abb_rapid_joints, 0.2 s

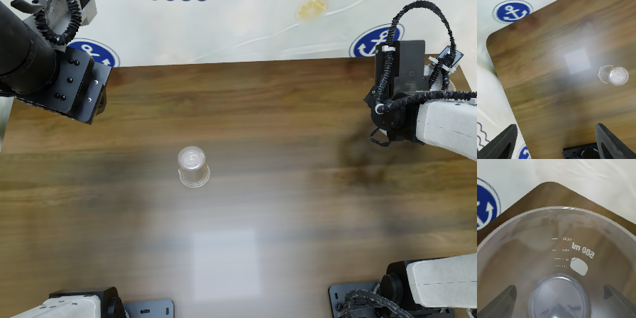R joints 0 86 41 -9 38 38, 340 -333 80, 46 -62 -63, -79 -61 3, 87. L joints -2 77 90 -83 -2 19, 268 226 258, 34 2 -94, -33 -93 -14, 80. Camera -5 45 608, 43 -6 -90, -8 -100 3
T_ROB_R: MoveAbsJ [0.3,86.4,41.2,-8.8,38.5,38.5], vmax, fine, tool0;
T_ROB_R: g_MoveTo 87.0;
T_ROB_L: MoveAbsJ [-1.8,76.8,89.8,-83.0,-2.0,19.5], vmax, fine, tool0;
T_ROB_L: g_MoveTo 79.9;

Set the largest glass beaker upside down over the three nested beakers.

T_ROB_R: MoveAbsJ [-0.3,82.8,48.4,-34.0,29.8,47.8], vmax, fine, tool0;
T_ROB_R: g_MoveTo 76.5;
T_ROB_L: g_MoveTo 79.6;
